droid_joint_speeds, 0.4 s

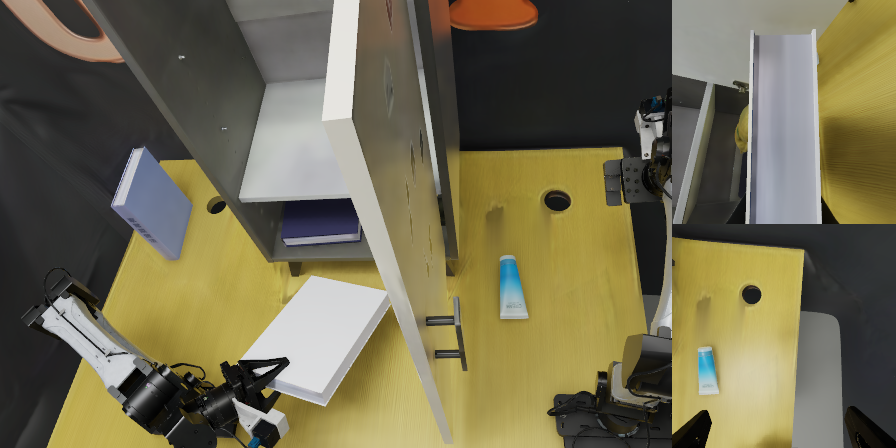R joints -12 78 98 -84 -5 -12, 280 -441 304, 45 1 -89, 2 -100 0, 95. L joints -125 53 41 -34 -66 26, 5 137 236, 59 -75 -29, -43 1 -90, 31. Camera -266 -185 1102, 52 24 -82, 8 -97 -23

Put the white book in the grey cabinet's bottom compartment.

[0.00, 0.00, 0.00, 0.00, 0.00, 0.00, 0.00, 0.02, 0.02, -0.43, 1.33, -0.15, 1.40, 1.00]
